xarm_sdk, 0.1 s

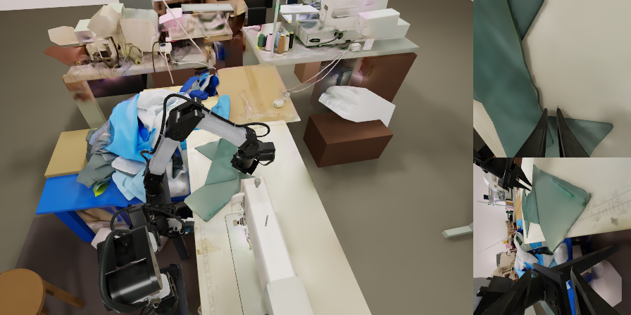R 76 69 52, 57 64 -51, -17 -51 -84, 53. L 373 216 16, 1 36 -93, 69 -68 -25, 11. Camera 146 -442 875, 20 64 -75, 96 -29 0
right.set_servo_cartesian([76.0, 68.7, 51.8, -121.1, -10.6, -35.3])
right.set_gripper_position(495)
left.set_servo_cartesian([373.2, 215.5, 15.9, -164.8, -14.4, 41.2])
left.set_gripper_position(105)

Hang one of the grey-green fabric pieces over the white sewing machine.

right.set_servo_cartesian([76.0, 68.8, 51.7, -121.0, -10.7, -35.3])
right.set_gripper_position(480)
left.set_servo_cartesian([375.9, 211.0, 24.5, -168.5, -18.7, 34.8])
left.set_gripper_position(96)
